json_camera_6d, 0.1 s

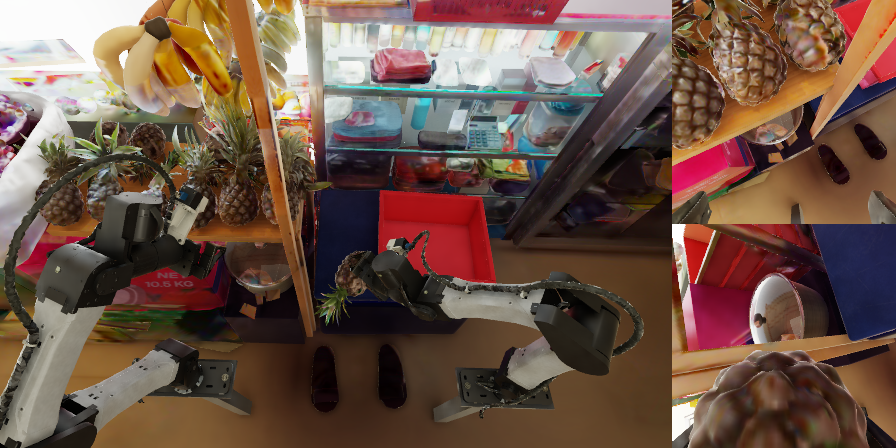R 61 113 911, -52 -17 84, 60 63 50, 78. L -263 33 710, 28 -12 95, 89 41 -21, 92. Camera 1555, 0 -55 -84
{"right": {"position": [0.061, 0.113, 0.911], "rotation": [0.615, -0.757, 0.221, 0.597, 0.630, 0.497], "gripper": 0.078}, "left": {"position": [-0.263, 0.033, 0.710], "rotation": [0.363, -0.904, -0.225, 0.888, 0.409, -0.212], "gripper": 0.092}}

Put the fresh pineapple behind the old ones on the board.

{"right": {"position": [0.050, 0.093, 0.886], "rotation": [0.654, -0.725, 0.216, 0.519, 0.638, 0.570], "gripper": 0.037}, "left": {"position": [-0.260, 0.047, 0.711], "rotation": [0.354, -0.912, -0.207, 0.894, 0.395, -0.209], "gripper": 0.093}}
